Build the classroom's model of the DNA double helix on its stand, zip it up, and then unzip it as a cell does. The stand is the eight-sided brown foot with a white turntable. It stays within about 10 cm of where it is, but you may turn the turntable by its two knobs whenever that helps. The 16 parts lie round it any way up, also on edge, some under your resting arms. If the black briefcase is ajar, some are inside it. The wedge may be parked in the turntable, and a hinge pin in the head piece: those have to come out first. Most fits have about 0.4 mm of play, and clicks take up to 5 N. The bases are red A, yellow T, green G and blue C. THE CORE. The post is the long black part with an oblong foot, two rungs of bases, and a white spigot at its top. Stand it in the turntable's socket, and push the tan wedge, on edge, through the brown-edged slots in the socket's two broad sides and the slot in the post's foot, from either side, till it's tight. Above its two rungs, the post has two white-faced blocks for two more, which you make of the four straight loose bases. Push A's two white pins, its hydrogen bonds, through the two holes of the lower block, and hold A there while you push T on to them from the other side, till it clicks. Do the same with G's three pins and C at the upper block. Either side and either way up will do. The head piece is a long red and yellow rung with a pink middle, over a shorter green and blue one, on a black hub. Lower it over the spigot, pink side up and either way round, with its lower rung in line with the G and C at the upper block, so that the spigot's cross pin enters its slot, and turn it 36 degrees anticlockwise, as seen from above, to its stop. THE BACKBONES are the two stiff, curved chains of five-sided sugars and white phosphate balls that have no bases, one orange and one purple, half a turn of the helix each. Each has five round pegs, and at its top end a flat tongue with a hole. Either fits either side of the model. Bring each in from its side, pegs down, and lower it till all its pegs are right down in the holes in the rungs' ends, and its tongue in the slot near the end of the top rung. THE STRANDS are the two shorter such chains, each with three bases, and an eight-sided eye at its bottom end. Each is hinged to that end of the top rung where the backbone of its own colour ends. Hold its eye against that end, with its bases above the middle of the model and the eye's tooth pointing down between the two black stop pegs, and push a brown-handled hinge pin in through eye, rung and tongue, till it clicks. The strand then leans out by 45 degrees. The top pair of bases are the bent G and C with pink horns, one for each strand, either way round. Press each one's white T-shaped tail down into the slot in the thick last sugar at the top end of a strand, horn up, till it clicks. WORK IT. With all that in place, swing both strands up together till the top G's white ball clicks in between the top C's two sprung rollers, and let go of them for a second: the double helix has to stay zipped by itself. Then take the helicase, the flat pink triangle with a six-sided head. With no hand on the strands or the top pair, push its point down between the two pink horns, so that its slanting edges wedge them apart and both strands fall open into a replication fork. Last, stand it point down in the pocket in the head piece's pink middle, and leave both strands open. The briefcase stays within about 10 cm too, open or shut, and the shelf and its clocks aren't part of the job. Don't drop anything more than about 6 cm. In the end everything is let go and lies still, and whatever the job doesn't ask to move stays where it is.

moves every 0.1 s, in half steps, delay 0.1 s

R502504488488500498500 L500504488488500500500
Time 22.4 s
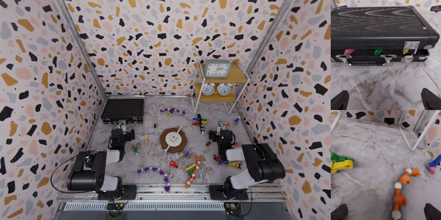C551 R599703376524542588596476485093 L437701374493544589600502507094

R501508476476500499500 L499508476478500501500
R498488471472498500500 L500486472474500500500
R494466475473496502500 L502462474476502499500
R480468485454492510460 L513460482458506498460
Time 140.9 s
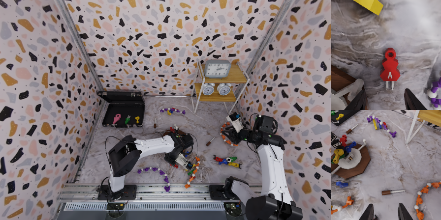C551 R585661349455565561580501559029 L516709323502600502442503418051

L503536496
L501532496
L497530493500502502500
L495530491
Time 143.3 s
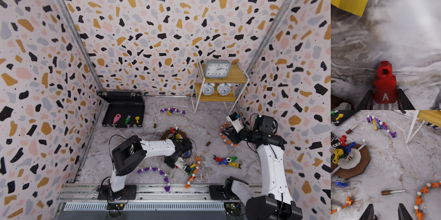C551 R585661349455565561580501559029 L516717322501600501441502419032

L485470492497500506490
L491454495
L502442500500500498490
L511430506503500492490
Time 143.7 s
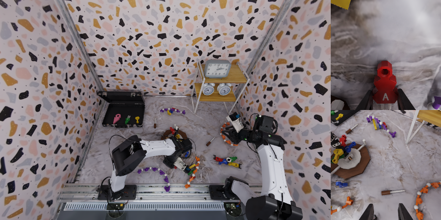C551 R585661349455565561581501559029 L514716321497600499441498419032

L513428506505500491490
L510442503503500492490
L506458503
L502472500
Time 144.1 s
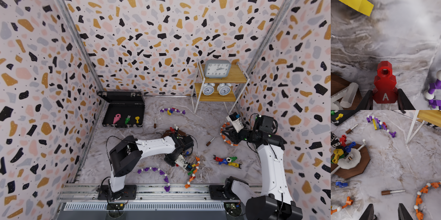C551 R585661349455565561581501559029 L516709322500600501441500419032

L502476500
L504476503
L506476503
L506478503
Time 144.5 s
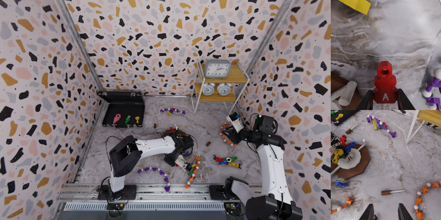C551 R585661349455565561581501559029 L515709321499600500441500419032

L506482503
L502492500
hold
hold
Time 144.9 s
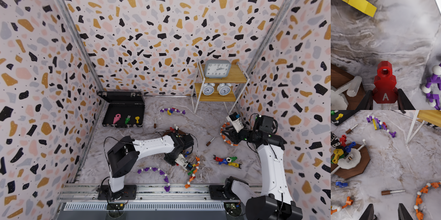C551 R585661349455565561581501559029 L516706322501600502441502419032

hold
L508514503502500498490
L515524508503500494490
L513536508
L506548503
L498552498500500502490
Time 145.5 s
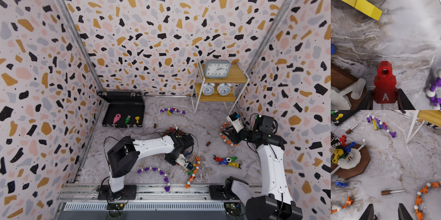C551 R585661349455565561581501559029 L517708322504600503441505419032

L496550497
L498546500497498504490
L498542500497500506490
L496542499497500506490
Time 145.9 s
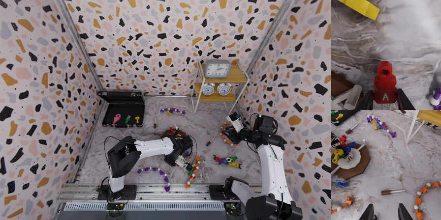C551 R585661349455565561581501559029 L517711322504600503441505419032

L492542497497500508490
L491544495497500508490
L491546495497500508490
L490542497497498508490
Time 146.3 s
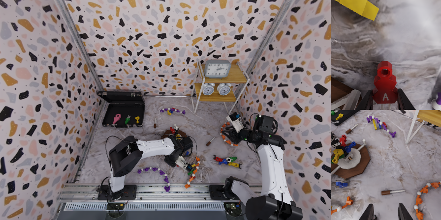C551 R585661349455565561581501559029 L517713322504600503441504419032

L492536497497498506490
L494530497
L492528497
L492528497497500506490
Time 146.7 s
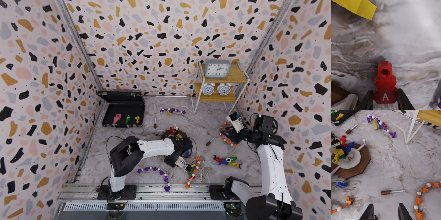C551 R585661349455565561581501559029 L517714322503600502441504419032

L492528497497500506490
L494524497
L496514497
L500504500
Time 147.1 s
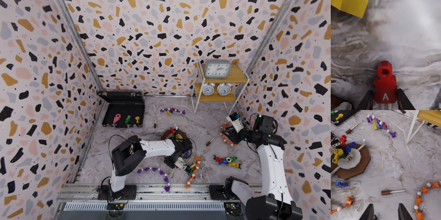C551 R585661349455565561581501559029 L516717322501600501441502419032

hold
hold
L500502500500500500516
L500502500500500500516
L500502500500500500514
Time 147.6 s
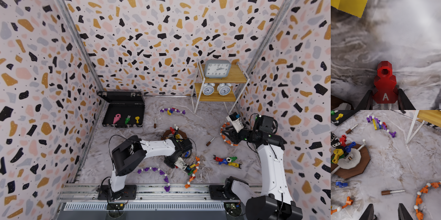C551 R585661349455565561581501559029 L516717322501600501441502419040

hold
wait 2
L498482498501500496500
L498466498503500492500
L500456498506500489500
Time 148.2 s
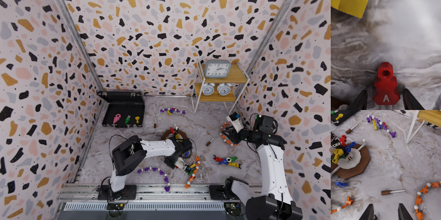C551 R585661349455565561581501559029 L516718322501600501441502419047

L504444501508500485500
L504440503509500483500
L504444503508500485500
L494450497506500489500
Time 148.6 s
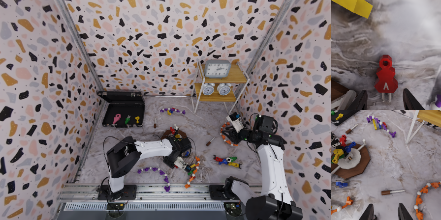C551 R585661349455565561581501559029 L516712322507600504441508420047

L489452494505500493500
L486466496499500504500
L490476499494500513500
L499484506494498515500
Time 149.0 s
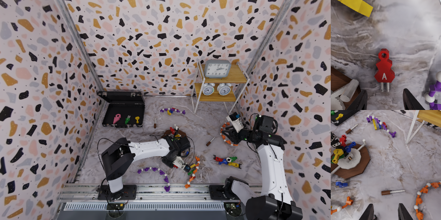C551 R585661349455565561581501559029 L514708321507600504441507420047

L505490509494498515500
L497494504496500512500
L496490501499500508500
L496488501
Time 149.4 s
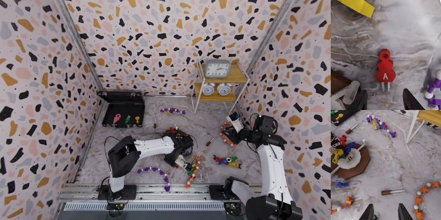C551 R585661349455565561581501559029 L515708321501600501441501419047

L499486504
L501488506
L503488507
L503490507
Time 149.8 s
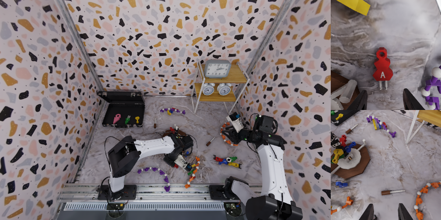C551 R585661349455565561581501559029 L515708321500600500441500419047

L499494504
hold
hold
hold
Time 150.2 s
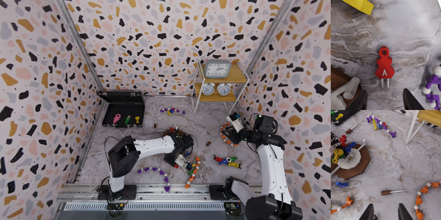C551 R585661349455565561581501559029 L515707322500600501441501419047

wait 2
L510516503501500496500
L517530507503500492500
L521540507503500490500
L512546502
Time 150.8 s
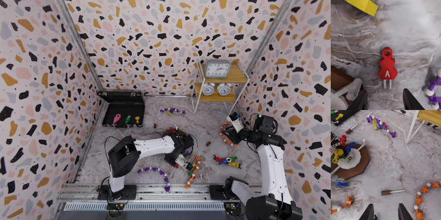C551 R585661349455565561581501559029 L516708322501600503441503419047

L506542501498500498500
L502534498
L501530496
L499528494498500500500
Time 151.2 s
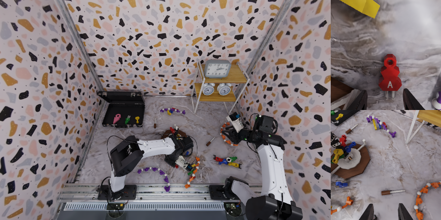C551 R585661349455565561581501559029 L517713323502600503441504419047

L497528493498500502500
L497528493
L493528493495500503500
L495522495
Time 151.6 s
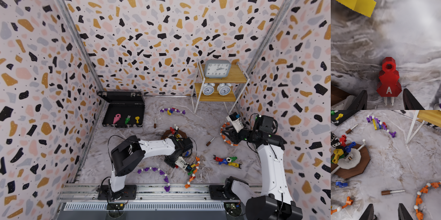C551 R585661349455565561581501559029 L516716322501600502441503419047

L497518495
L499512496
L501510496
L501510496
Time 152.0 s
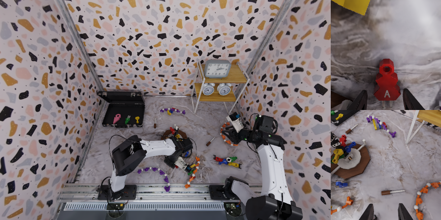C551 R585661349455565561581501559029 L516717322500600502441502419047

L501510496
L499510496
L499508496
L499504496
hold
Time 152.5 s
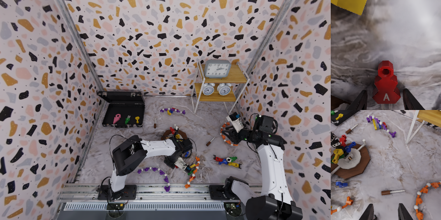C551 R585661349455565561581501559029 L516718322500600501441501419047

hold
hold
hold
hold
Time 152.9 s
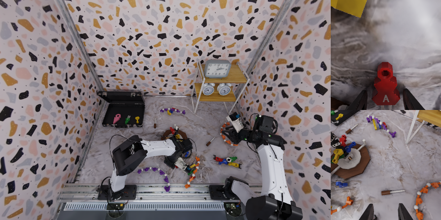C551 R585661349455565561581501559029 L516718322500600501441501419047

L500500500500500500460
L500500500500500500460
L500500500500500500468
L500500500502500500468
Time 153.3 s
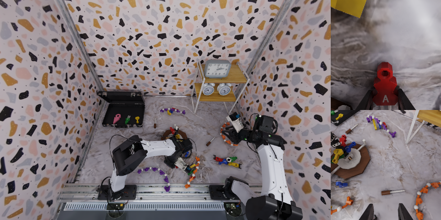C551 R585661349455565561581501559029 L516718322500600501441501419033

L500500500502500500468
L492484497500500502490
L485470494497500506490
L488456496499500504490
L494442497
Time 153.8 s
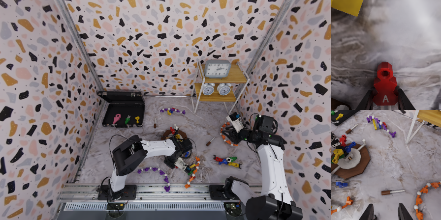C551 R585661349455565561581501559029 L514718321498600499441498419033

L507430505503500494490
L515422510505500491490
L509436507505500493490
L506452503505500495490
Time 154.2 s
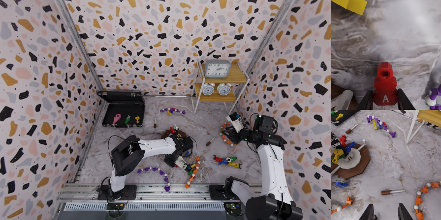C551 R585661349455565561581501559029 L516711322499600500441500419033

L502468500
L502472500
L503472505
L503472505503500494490
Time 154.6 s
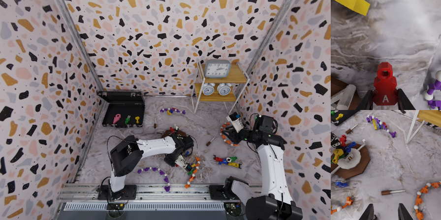C551 R585661349455565561581501559029 L515710321498600500441499419033

L505474505503500494490
L505480505
L504492503
hold
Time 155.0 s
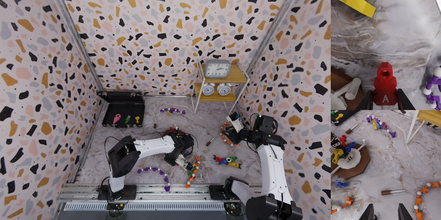C551 R585661349455565561581501559029 L516707322501600501441501419033

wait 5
L508514503503500496490
L515526506505500495490
L511538506
L503546505
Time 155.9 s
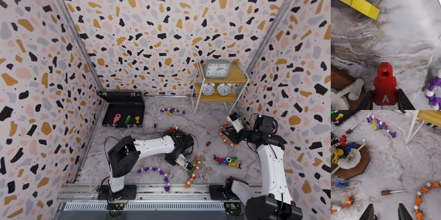C551 R585661349455565561581501559029 L517707322503600502441503419033

L498548502500500502490
L496546501
L496544499
L494538497497500506490
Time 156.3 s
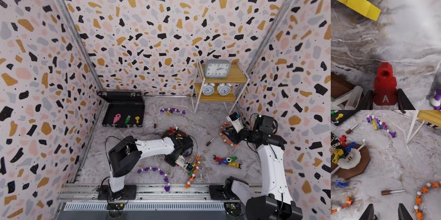C551 R585661349455565561581501559029 L517711322504600503441505419033

L494536497497500506490
L494538499497500506490
L492538497
L491542495497500506490
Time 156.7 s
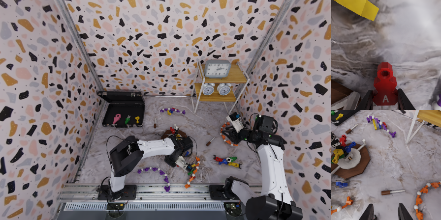C551 R585661349455565561581501559029 L517713322504600502441504419033

L491536495497500506490
L492530497
L494526497
L492524497
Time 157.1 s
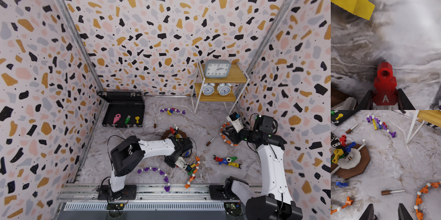C551 R585661349455565561581501559029 L517715322503600502441504419033

L492524497
L490524497497500506490
L493520495
L496512497
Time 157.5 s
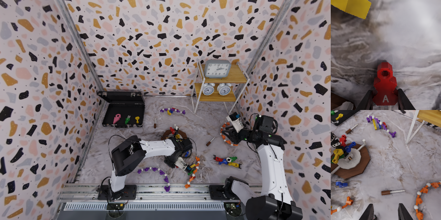C551 R585661349455565561581501559029 L516717322502600501441502419033

hold
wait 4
L500502500500500500516
L500504500500500500516
L500502500500500500514
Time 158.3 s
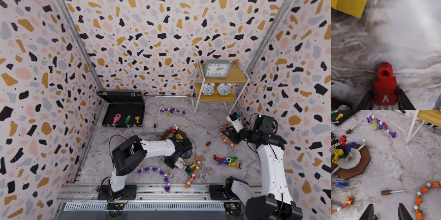C551 R585661349455565561581501559029 L516719322501600501441502419047

hold
L500496500
L500496500
L500478500503500496500
L500462500503500490500
L502452500506500487500
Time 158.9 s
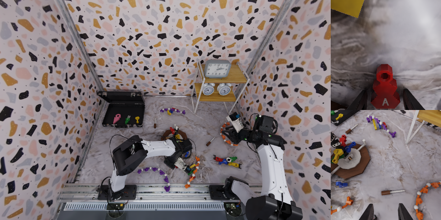C551 R585661349455565561581501559029 L516719322501600501441501419047

L504442501508500485500
L508438503509500483500
L506440503509500483500
L496446499506500489500
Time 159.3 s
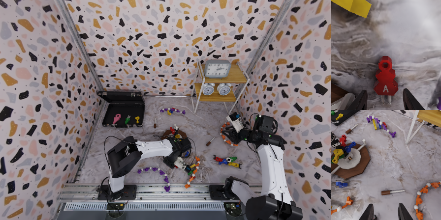C551 R585661349455565561581501559029 L516713322507600504441507420047

L489448494505500491500
L489458494500500502500
L488470496494500513500
L498478500493500517500
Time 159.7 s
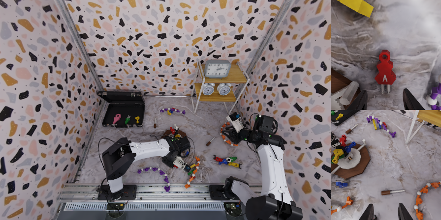C551 R585661349455565561581501559029 L515709321508600505441508420047

L505484505494500515500
L496488501496500512500
L492486499497500508500
L494484499
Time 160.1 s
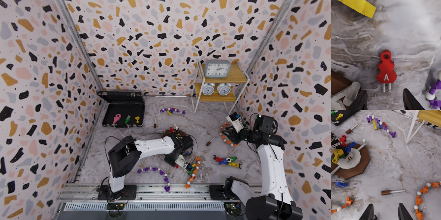C551 R585661349455565561581501559029 L515709322501600501441501419047

L498482502
L502484502
L502486502
L502488502
